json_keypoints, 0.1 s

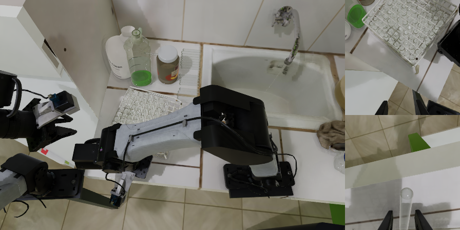R 48 47 14, 15 -6 -99, 38 93 0, 28. L 112 197 164, 28 -52 -81, -93 -36 -9, 34. Camera -113 -43 685, 43 -3 -90, -4 -100 1
{"right": {"points": [30.6, 54.2, 132.2, 39.2, 24.8, 13.7, 57.3, 69.1, 13.7]}, "left": {"points": [77.8, 259.4, 260.9, 86.9, 187.2, 161.8, 136.7, 206.6, 166.7]}}

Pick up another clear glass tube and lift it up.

{"right": {"points": [29.7, 54.1, 133.4, 43.7, 37.3, 15.0, 51.2, 55.8, 15.0]}, "left": {"points": [77.9, 259.4, 261.0, 86.9, 187.1, 161.8, 137.1, 206.7, 166.8]}}
